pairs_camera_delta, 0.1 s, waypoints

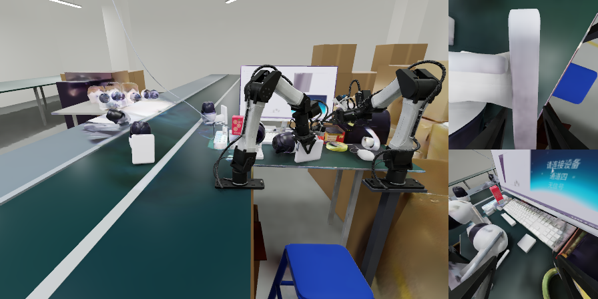R 554 -155 1261, -71 14 69, 69 -7 72, 91. L 388 -2 1146, 25 84 48, 31 40 -86, 53. Camera 489, 0 -93 -37

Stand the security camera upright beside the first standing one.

R: position x=-6 y=+50 z=-17 rotation rx=-20.3 ry=+11.1 rz=-4.7 grip=-3 | L: position x=-9 y=-20 z=-11 rotation rx=-0.1 ry=+0.1 rz=-0.5 grip=+1
